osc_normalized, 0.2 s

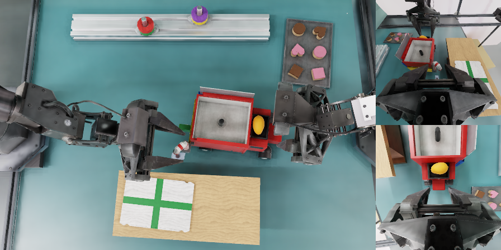R -13 -183 73, 6 40 -91, 99 -13 0, 56. L -57 37 130, -7 -86 -50, -100 7 2, 50. Camera -167 -9 796, 23 4 -97, 1 -100 -4

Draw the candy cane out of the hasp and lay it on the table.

[0.000, 0.000, 0.000, 0.000, 0.000, 0.000, -0.53, -0.004, -0.002, -0.002, -0.007, -0.003, -0.101, -0.36]
